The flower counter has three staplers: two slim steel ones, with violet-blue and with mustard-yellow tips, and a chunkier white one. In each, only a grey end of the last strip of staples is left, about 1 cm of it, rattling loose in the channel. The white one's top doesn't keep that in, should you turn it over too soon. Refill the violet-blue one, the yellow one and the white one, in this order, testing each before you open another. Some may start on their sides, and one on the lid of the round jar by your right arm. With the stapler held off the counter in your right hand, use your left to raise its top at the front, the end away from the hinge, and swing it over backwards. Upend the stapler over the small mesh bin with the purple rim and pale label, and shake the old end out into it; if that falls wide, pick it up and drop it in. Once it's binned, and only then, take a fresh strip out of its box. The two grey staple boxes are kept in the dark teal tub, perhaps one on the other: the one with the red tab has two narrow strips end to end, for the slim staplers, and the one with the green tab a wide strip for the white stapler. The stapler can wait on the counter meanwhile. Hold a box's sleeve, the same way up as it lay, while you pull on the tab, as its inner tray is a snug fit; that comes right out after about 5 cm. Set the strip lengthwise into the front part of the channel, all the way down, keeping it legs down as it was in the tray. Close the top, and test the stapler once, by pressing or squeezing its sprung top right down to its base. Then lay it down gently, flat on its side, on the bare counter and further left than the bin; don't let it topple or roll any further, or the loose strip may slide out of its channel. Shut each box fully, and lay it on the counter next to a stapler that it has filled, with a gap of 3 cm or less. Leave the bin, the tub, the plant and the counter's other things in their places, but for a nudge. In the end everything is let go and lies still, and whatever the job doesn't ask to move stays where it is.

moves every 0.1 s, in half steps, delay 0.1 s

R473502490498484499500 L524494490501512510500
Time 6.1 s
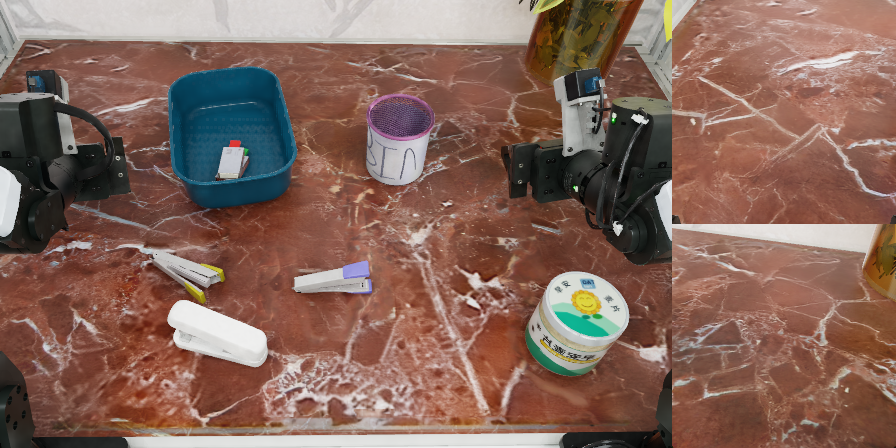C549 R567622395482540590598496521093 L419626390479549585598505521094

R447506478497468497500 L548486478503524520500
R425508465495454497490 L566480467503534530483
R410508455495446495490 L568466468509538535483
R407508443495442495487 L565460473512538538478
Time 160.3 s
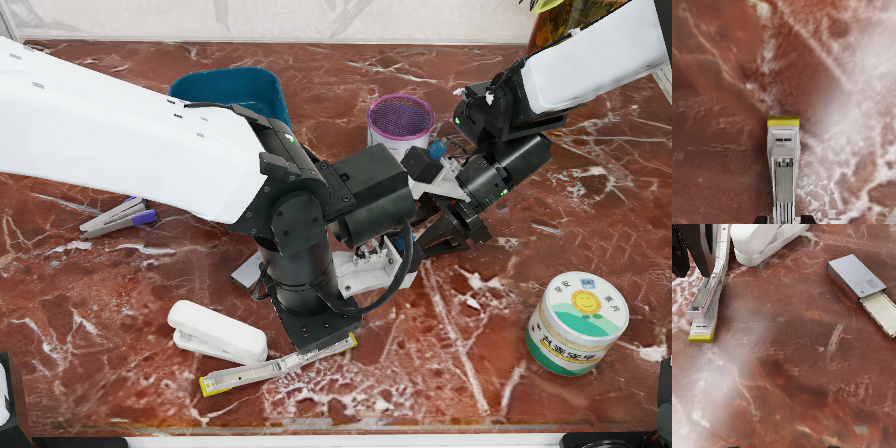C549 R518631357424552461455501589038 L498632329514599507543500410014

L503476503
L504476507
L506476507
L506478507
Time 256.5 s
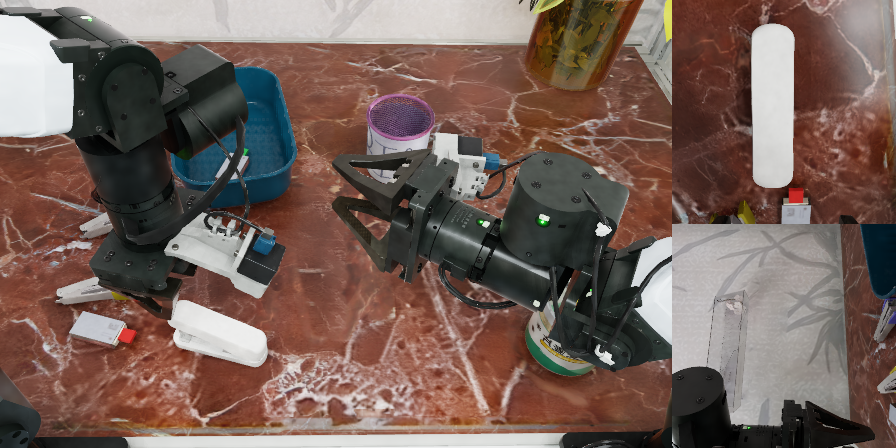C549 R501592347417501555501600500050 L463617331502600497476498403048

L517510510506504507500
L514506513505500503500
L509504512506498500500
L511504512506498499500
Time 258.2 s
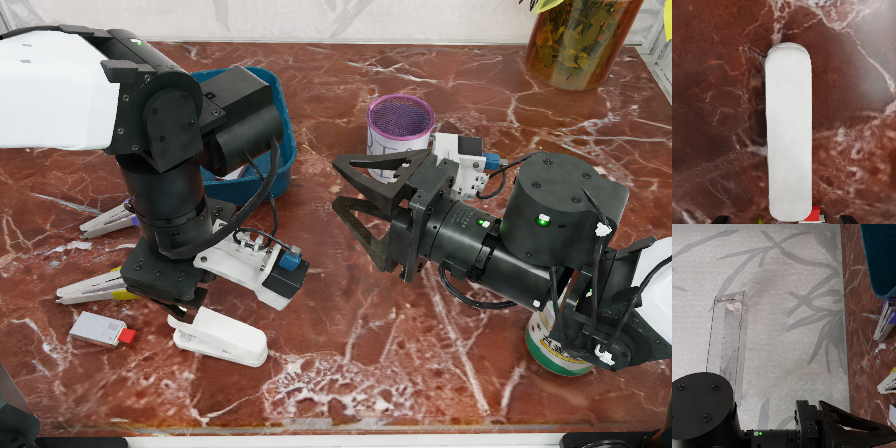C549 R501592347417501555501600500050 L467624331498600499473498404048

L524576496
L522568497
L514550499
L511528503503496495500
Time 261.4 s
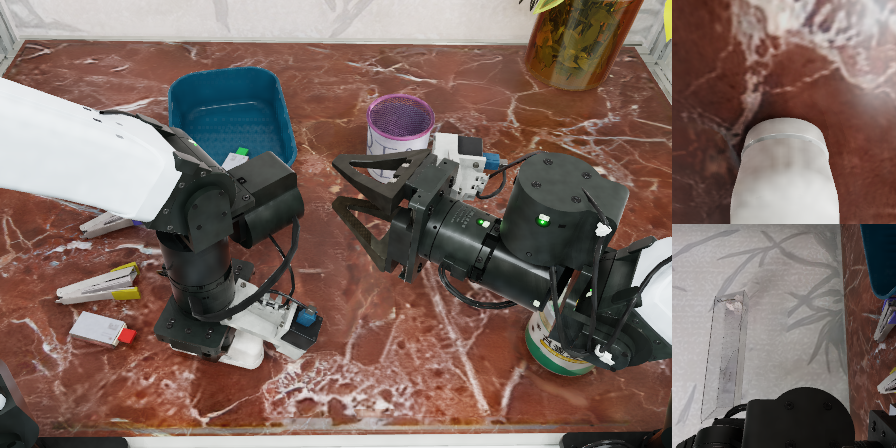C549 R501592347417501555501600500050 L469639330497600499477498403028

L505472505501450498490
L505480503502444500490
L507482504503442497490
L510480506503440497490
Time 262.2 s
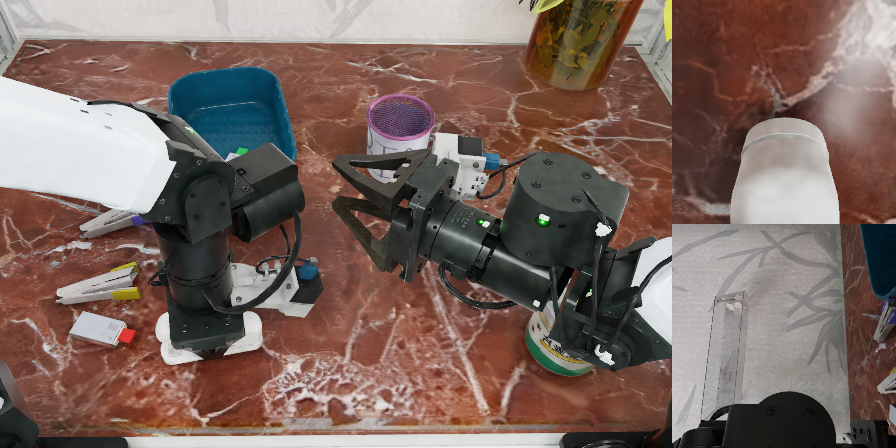C549 R501592347417501555501600500050 L469637329496600498531499405028

L511480510505438495490
L511480510505438495490
L511480510505454495490
L511482510505472495490
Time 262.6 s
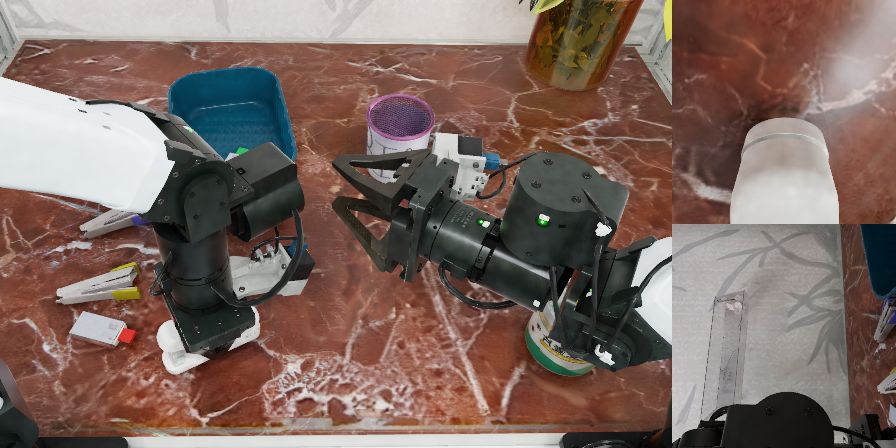C549 R501592347417501555501600500050 L469637328496600498556501417028

L511482510505486495490
L511482510505492495490
L511482510505496495490
L511482510505498495490
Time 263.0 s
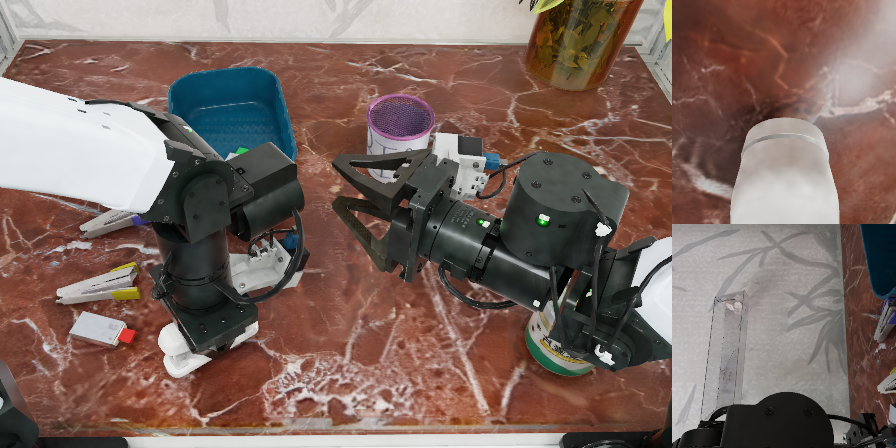C549 R501592347417501555501600500050 L469636328496600498561501420028

L510482508
L508488508
L505494503
hold
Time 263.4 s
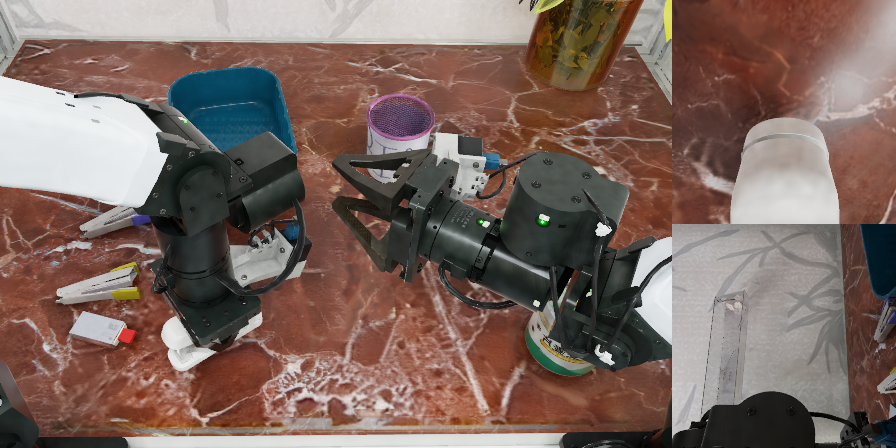C549 R501592347417501555501600500050 L470634329498600500561501421028

hold
hold
hold
L500500502500484500490
L500500500500466500490
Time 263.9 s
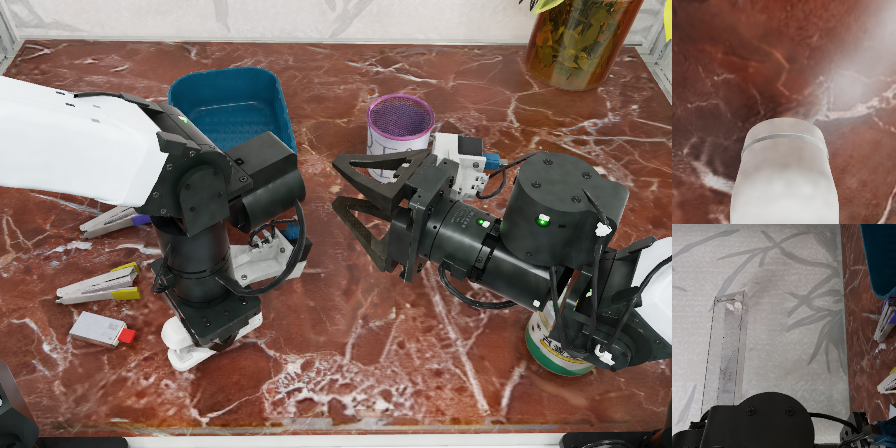C549 R501592347417501555501600500050 L470634329498600500561501421028

L500500500500452500490
L500500498500446500490
L500500498500442500490
L500500498500440500490
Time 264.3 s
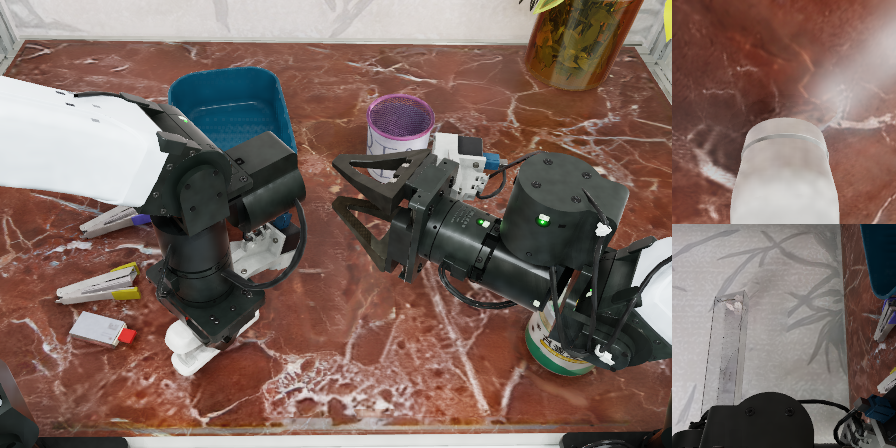C549 R501592347417501555501600500050 L471634329498600500578501438028

L500500498500438500490
L499500496500438500490
L497500497500438500490
L497500497500438500490
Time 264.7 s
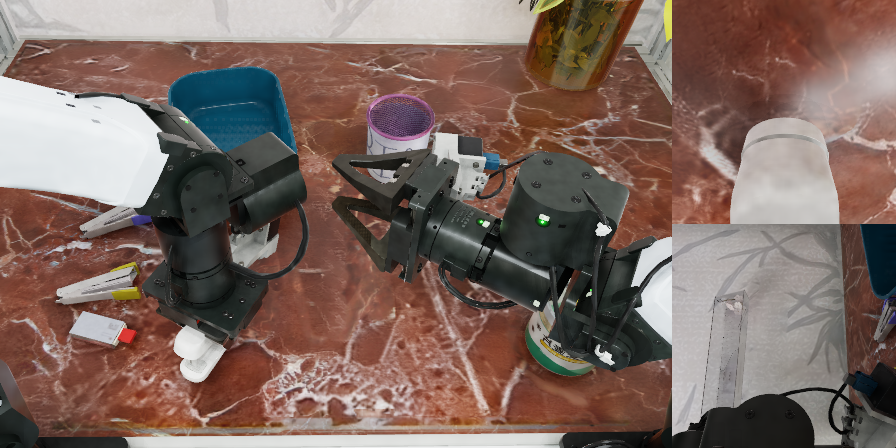C549 R501592347417501555501600500050 L471634329499600499593501463028

L497500497500438500490
L495502497499438502490
L495502497499438502490
L495502497499438502490
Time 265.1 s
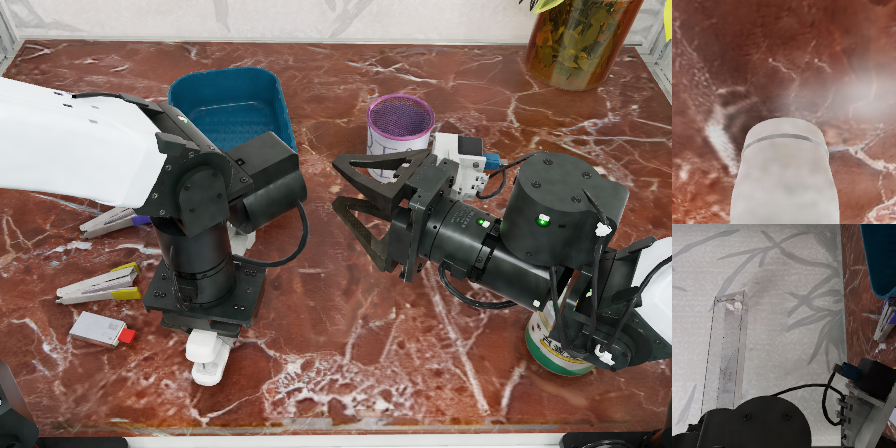C549 R501592347417501555501600500050 L471634329499600499599501487028

L495502497499438502490
L495502497499438502490
L495502497500438502490
L495504497500438502490
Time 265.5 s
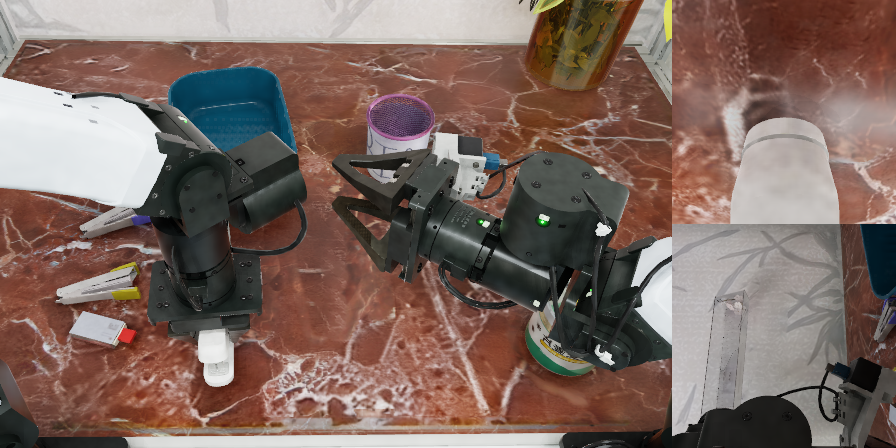C549 R501592347417501555501600500050 L472634328499600499599501517028

L495504497500438502490
L493504498499438502490
L493522498500456502490
L493540498500472502490
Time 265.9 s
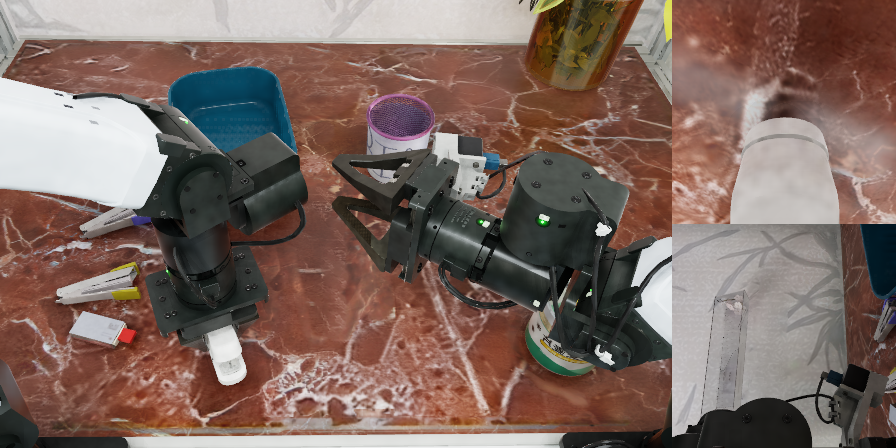C549 R501592347417501555501600500050 L472634328499600499590501544028

L493546498499486502490
L490548494497492505490
L491536496499496504490
L491526496
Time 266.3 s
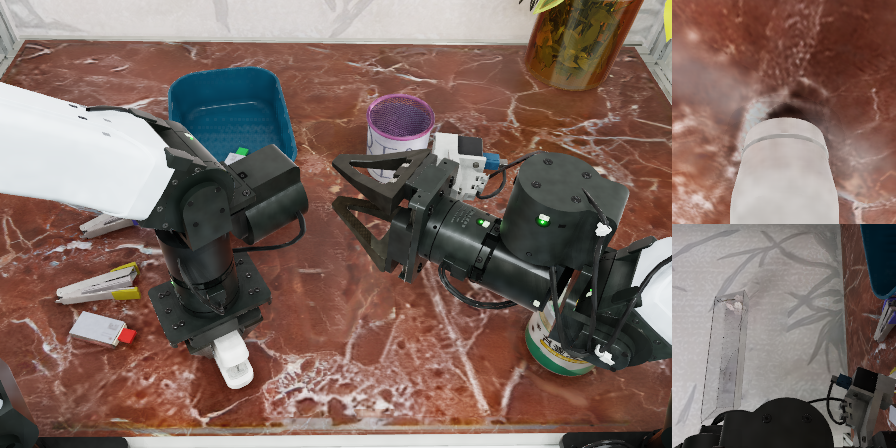C549 R501592347417501555501600500050 L473638329500600499586500551028

L488520495
L486518493497498505490
L483518492498498507490
L483518492496500507490
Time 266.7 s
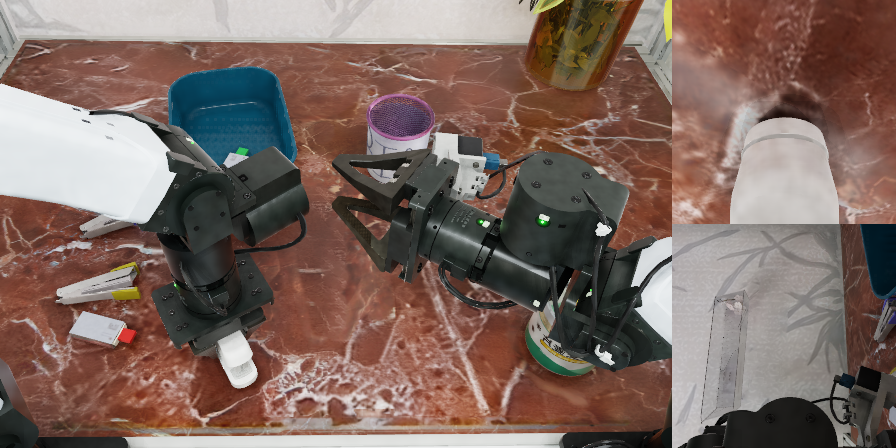C549 R501592347417501555501600500050 L473639329501600500586499552028

L486516493498500507523
L491510496499500504523
L494504500500500502516
L496502501
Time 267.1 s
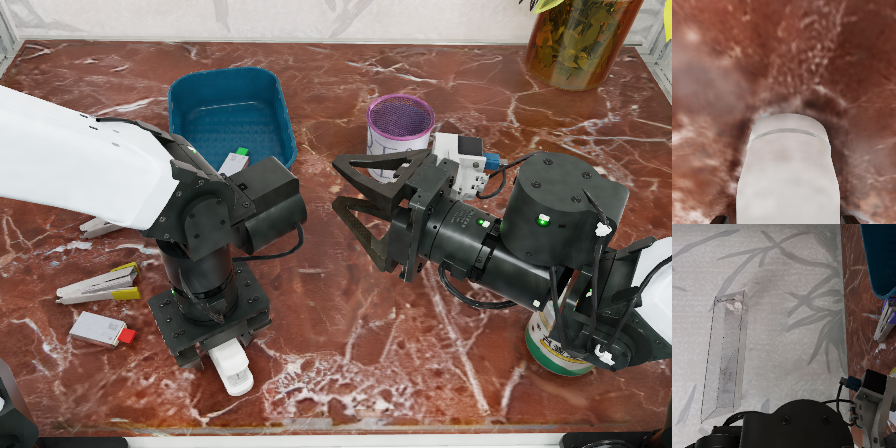C549 R501592347417501555501600500050 L472640328499600498586502552050

hold
hold
L496474501
L496450501
L499426502
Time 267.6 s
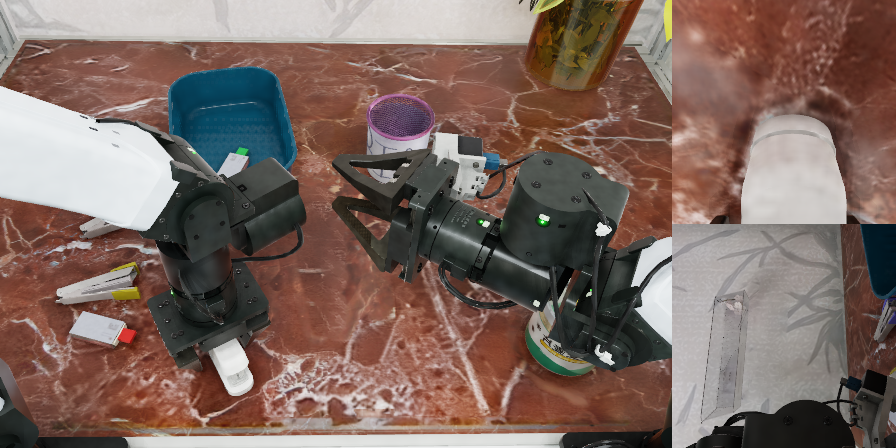C549 R501592347417501555501600500050 L471640327498600497586503552050

L503408505
L500432502
L493460496
L488482493497500505500
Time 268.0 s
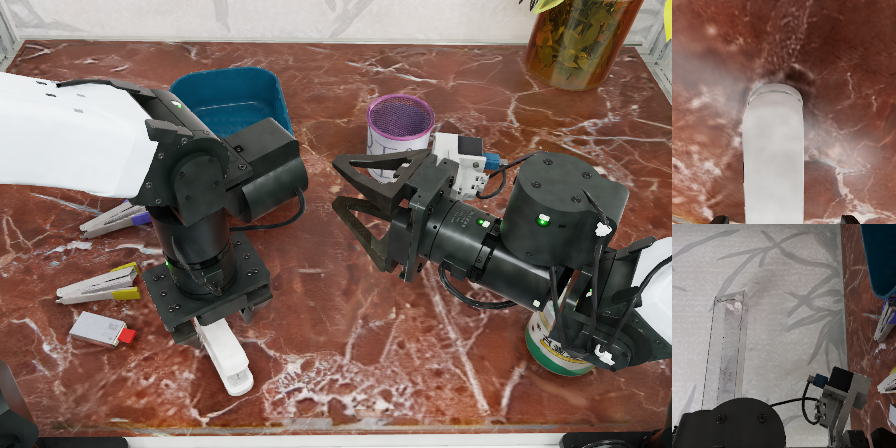C549 R501592347417501555501600500050 L472630329500600499586500552050

L493486496
L498486500
L500486502
L503486503
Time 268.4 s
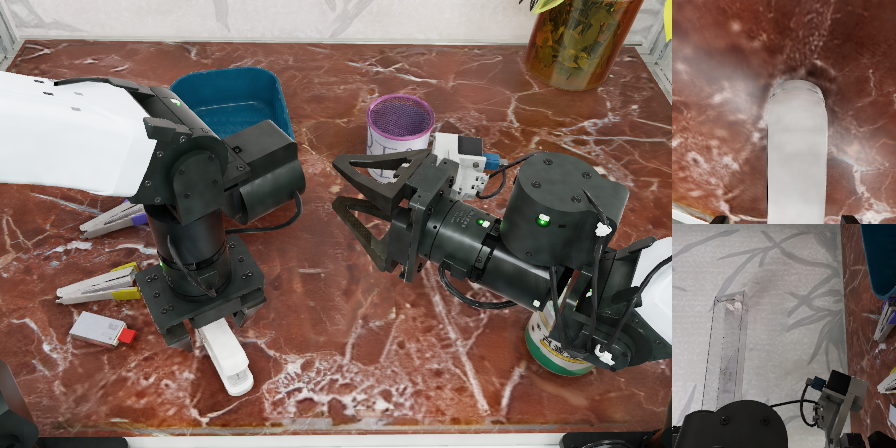C549 R501592347417501555501600500050 L471630328498600498586503552050

L505488505
L503494503
hold
hold
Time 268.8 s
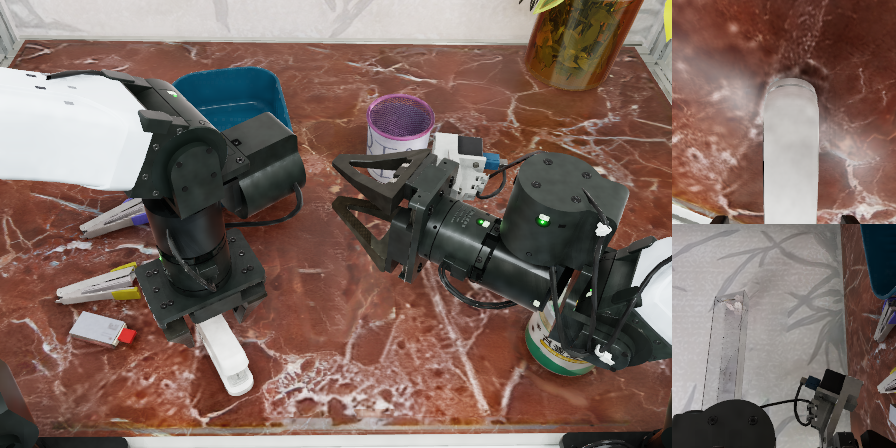C549 R501592347417501555501600500050 L471628328499600499586502552050

hold
L500494508507514504500
L500486515514528507500
L500480523521542509500
L500476525523550511500
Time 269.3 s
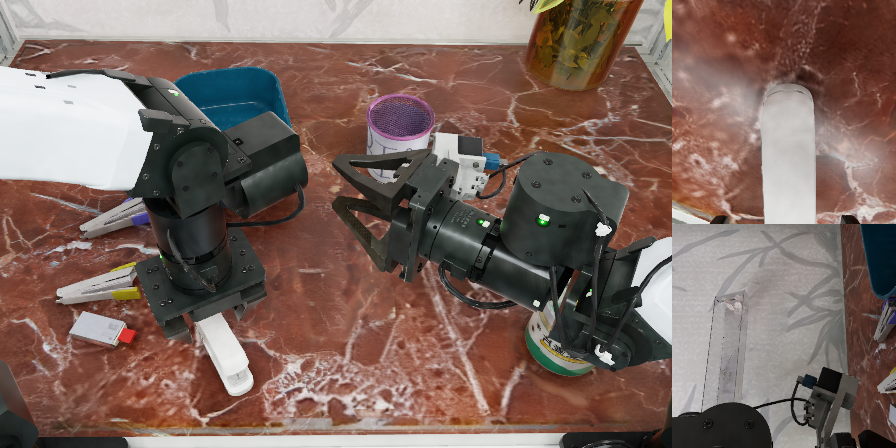C549 R501592347417501555501600500050 L471627329497600504589502545050

L499474529524552513492
L497472530524554515492
R492516484507498486500 L498470533526554514490
R484532469515498471500 L498468533527556516495
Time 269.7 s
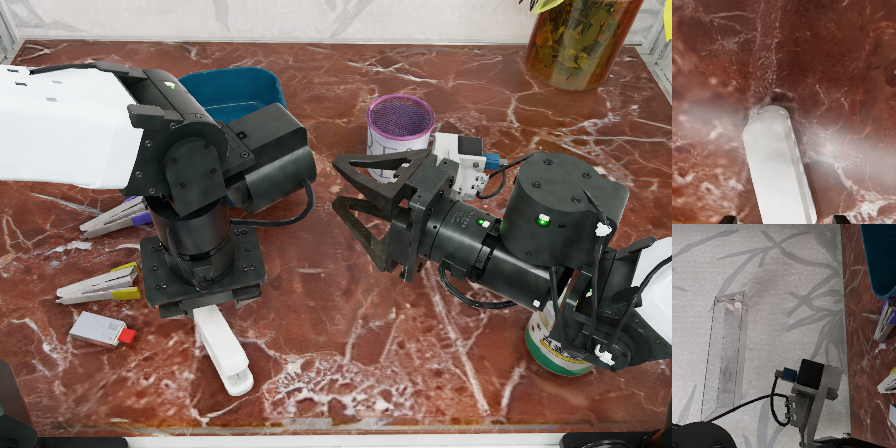C549 R501592347417501556501600500050 L471623333494599514597502525041

R478546454521496460500 L499466535527556516493
R478554452525498452500 L501466537527556516495
R480558453529502450506 L501466537527556516492
R482560455530504447506 L503464538528556514495
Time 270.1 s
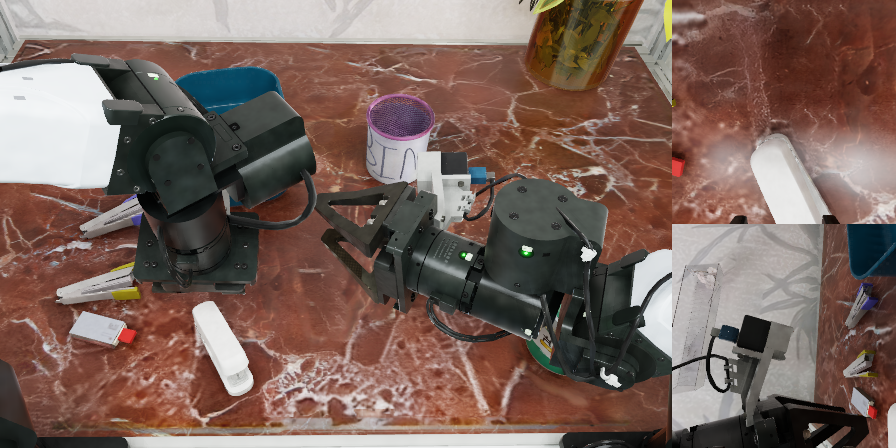C549 R497597339415510552518598510051 L470619337493596527600507501032

R482566455530504445506 L506462540528556514493
R485572456529506443500 L508462541528556514495
R485574458529506443505 L508464541528556514492
R487574458529508443500 L511464543530556513495
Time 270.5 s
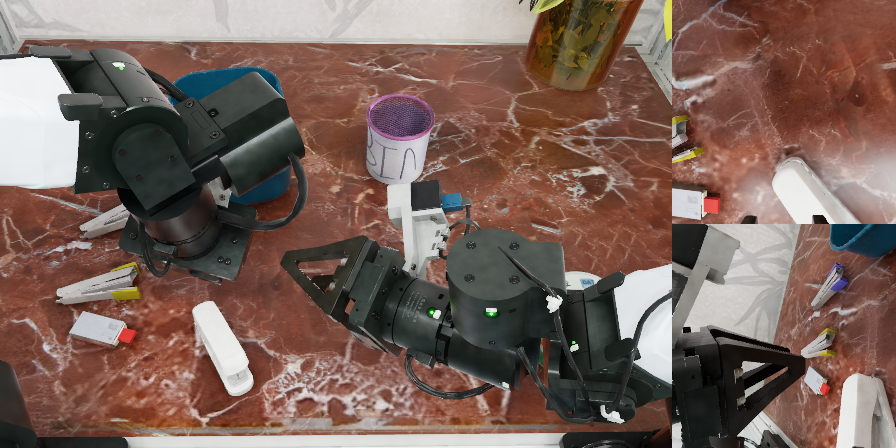C549 R492604329417522552539589525059 L469613341496592539596515477023

R490572461531508443505 L511464543530556513493
R492570461531508443500 L506468542530554513495
R493568465531508443500 L506474542529554515492
R496568468533506442500 L506476540529554515495
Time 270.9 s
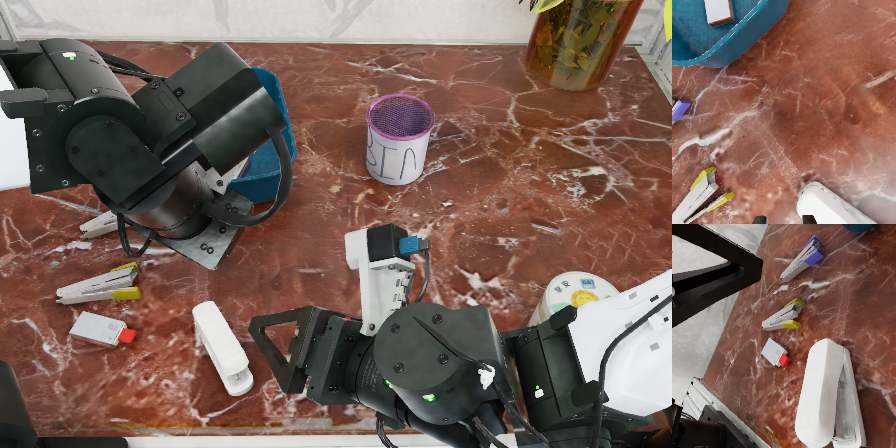C549 R487613320423534554558573537064 L470607345503586551586523455014

R501568473533506442500 L510474541529556515495
R504566474532506440500 L512472540530556513500
R505562480532506440500 L516472539530556511500
R506558484534504440500 L521474536530558511500
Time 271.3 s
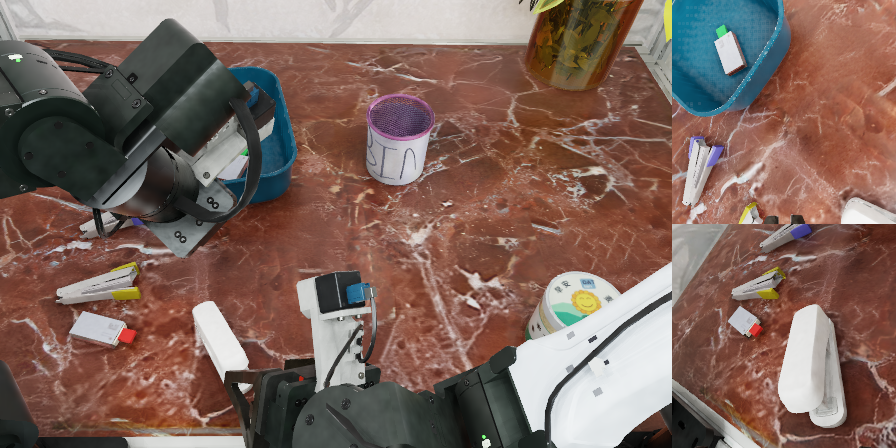C549 R482621312433544560574549547064 L468602350511579560569537438006

R513556495534504438500 L525476535527560510495
R518554499536504437500 L527476534527560510495
R520548507536502437500 L529476532529562507500
R522542513536502437500 L532474529529564507500
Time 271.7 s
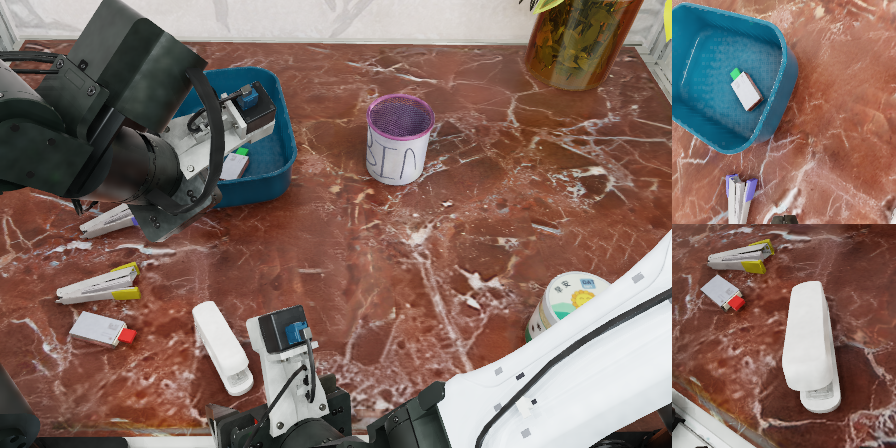C549 R480626310443550565582527551064 L467600354519575564553547429000

R527534516529502450500 L532476527531564507500
R529524515522502464500 L534474527531564507500
R532518513516502475500 L535478524530566505500
R527514510512502483500 L534478522532566504500
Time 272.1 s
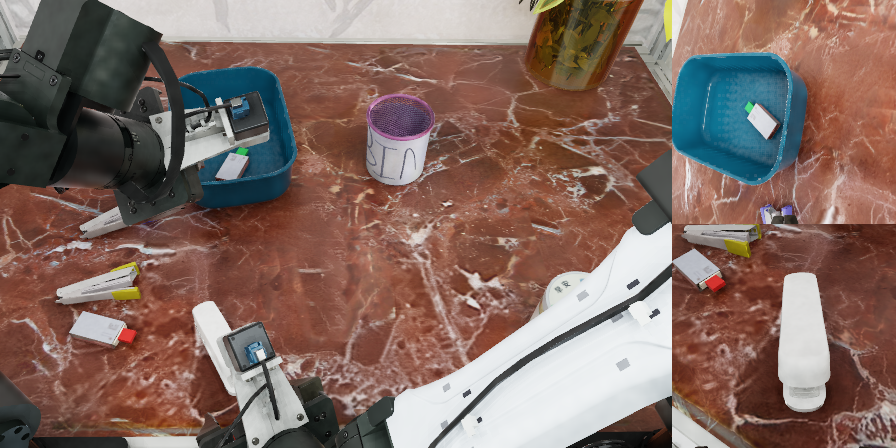C549 R480629310452554569584507553064 L467598358530570565531557424000

R521514509511502487500 L536480520534566504500
R518512508510502489500 L537482515534568504500
R516512506508502490500 L536482514534568504500
R513510503506502492500 L534484514534568504500
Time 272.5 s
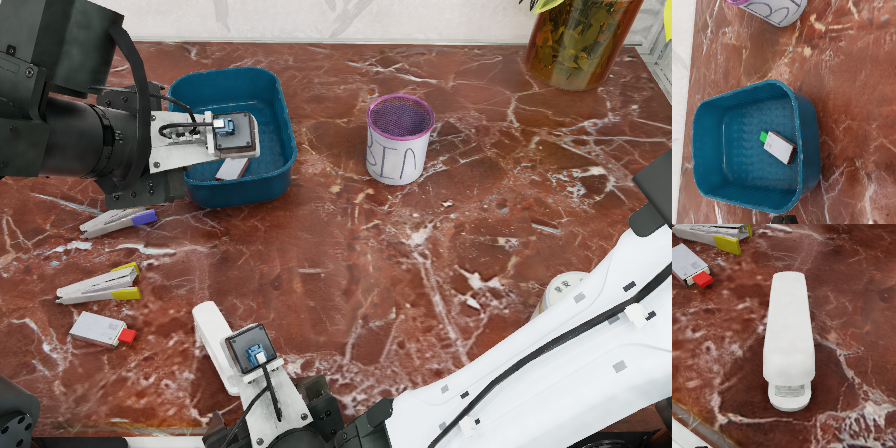C549 R481630311454554571585502553064 L468597360543566562508565425000

R509506502 L535492510534568504500
L534500506534568504500
L533504502534568504500
L531504500534568504500
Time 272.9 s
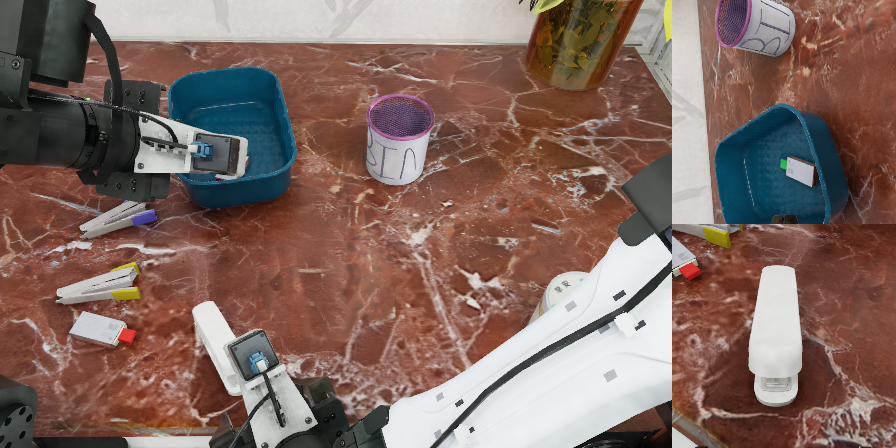C549 R483631312456553573585497553064 L469598362556562555484573434000

L529500501529554501500
L526496498522538497500
L526492498517526494500
L520492499511518493500
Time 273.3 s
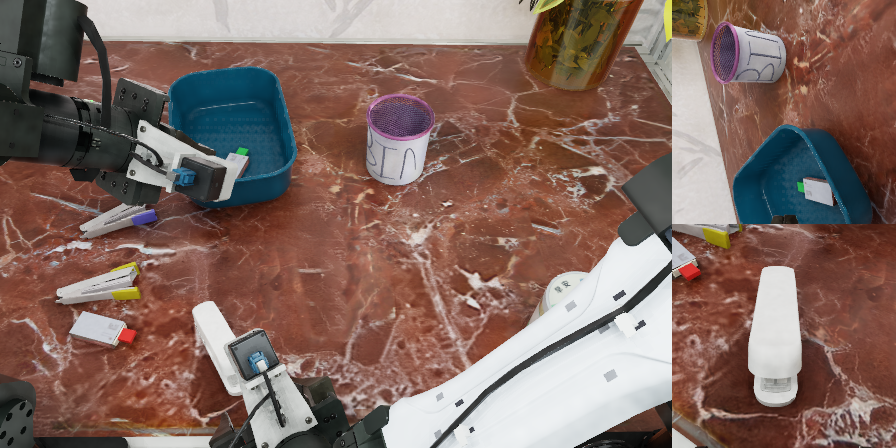C549 R483631312456553573585498553064 L470598363563560550471577443000

L516494500508514492500
L516494500506512492500
L513496501506510492500
L509496502505506495500
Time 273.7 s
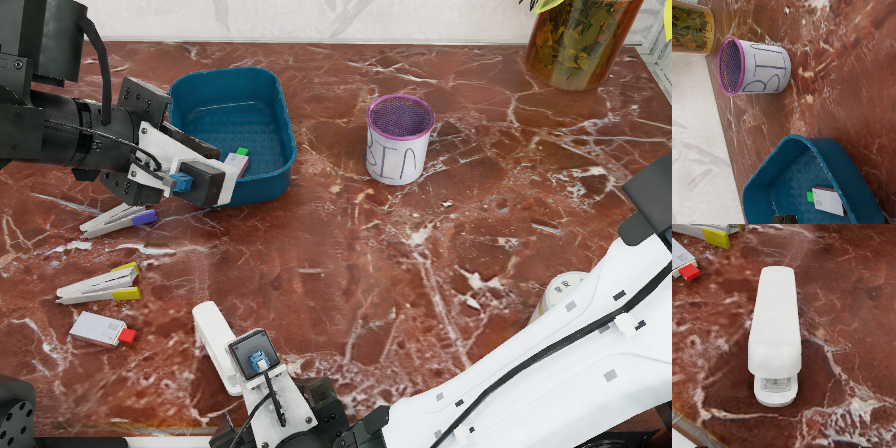C549 R483631312456553573585498553064 L472598362567557548470580448000

L505496503
hold
hold
hold
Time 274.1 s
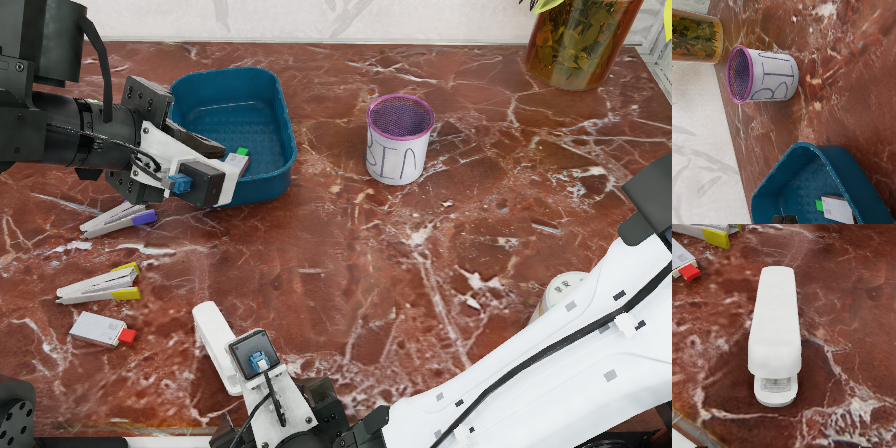C549 R483631312456553573585498553064 L473597363569555548470581450000

hold
L498504499
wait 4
R485520516
R469540533
R466548535
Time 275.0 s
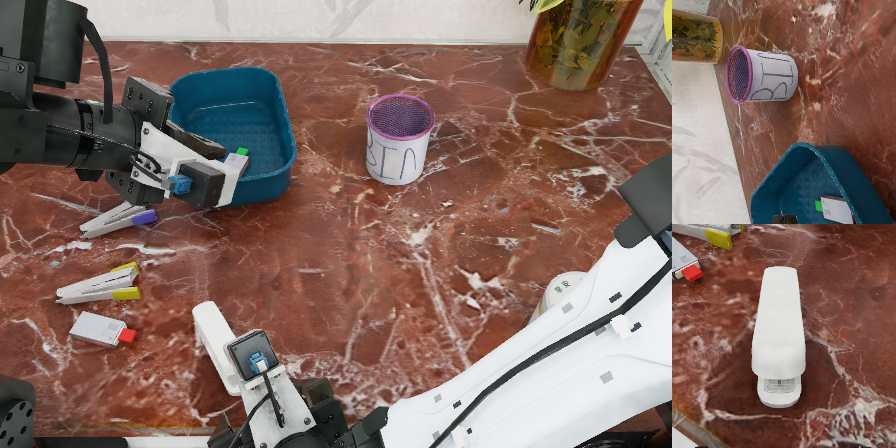C549 R482632312456553573585499553064 L473598363569555547470581450000

R470534530
R471512516497494503500
R474498504495494505500
R482498501495494503500
